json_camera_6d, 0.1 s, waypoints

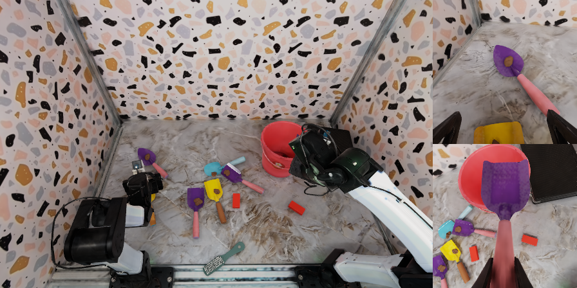R 267 71 694, 11 3 99, 92 36 -11, 22. L -297 135 920, -25 -39 89, 96 -20 19, 93. Camera 871, 0 -65 -76
{"right": {"position": [0.267, 0.071, 0.694], "rotation": [0.366, -0.931, -0.008, 0.924, 0.364, -0.113], "gripper": 0.022}, "left": {"position": [-0.297, 0.135, 0.920], "rotation": [-0.101, -0.900, -0.423, 0.962, -0.197, 0.190], "gripper": 0.093}}

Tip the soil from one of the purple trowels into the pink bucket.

{"right": {"position": [0.253, 0.084, 0.680], "rotation": [0.212, -0.977, 0.004, 0.976, 0.212, 0.044], "gripper": 0.000}, "left": {"position": [-0.297, 0.135, 0.920], "rotation": [-0.101, -0.900, -0.423, 0.962, -0.198, 0.190], "gripper": 0.093}}
